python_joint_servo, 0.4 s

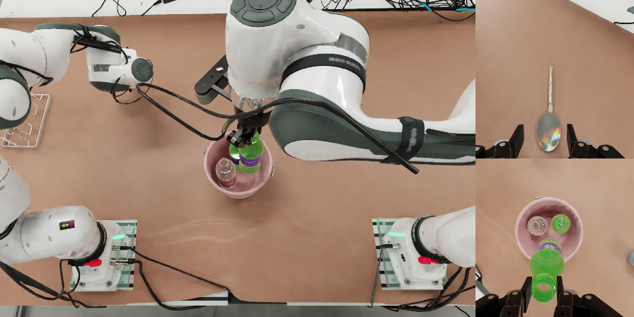R joints 20 8 55 -88 -7 93 24, 204 24 444, 0 0 -100, 76 -64 0, 33. L joints 11 28 -22 -123 87 133 -136, 610 539 67, 40 58 -70, 82 -57 0, 54. Camera -47 49 1027, 32 1 -95, -1 -100 -2
right.servo_j([0.344, 0.147, 0.964, -1.537, -0.127, 1.615, 0.422])
right.gripper.move(0.033)
left.servo_j([0.200, 0.484, -0.376, -2.153, 1.512, 2.316, -2.365])
left.gripper.move(0.054)

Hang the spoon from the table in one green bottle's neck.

right.servo_j([0.327, 0.134, 0.959, -1.699, -0.120, 1.769, 0.420])
right.gripper.move(0.000)
left.servo_j([0.197, 0.565, -0.349, -2.104, 1.568, 2.326, -2.399])
